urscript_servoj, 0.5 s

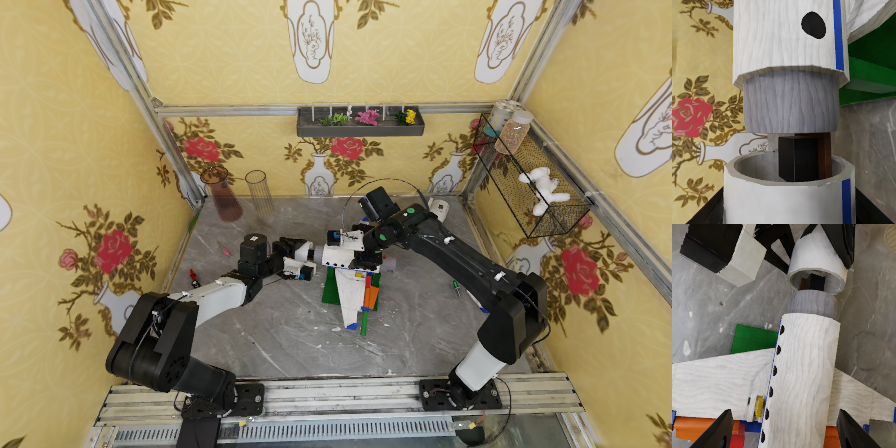R joints 35 96 90 -57 -16 -55, 309 -36 218, 21 48 -85, 97 -1 23, 69. L joints -17 88 38 21 26 88, 369 115 144, 63 -65 -42, -47 11 -88, 68. Camera -109 17 849, 64 -1 -77, -2 -100 0
servoj([0.6051, 1.6801, 1.5717, -0.9935, -0.2782, -0.9531]) # right
rq_move(66) # right
servoj([-0.2983, 1.5339, 0.6600, 0.3742, 0.4541, 1.5318]) # left
rq_move(70) # left

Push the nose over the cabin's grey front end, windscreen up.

rq_move(64) # right
servoj([-0.3506, 1.5490, 0.6594, 0.3950, 0.3742, 1.4796]) # left
rq_move(109) # left
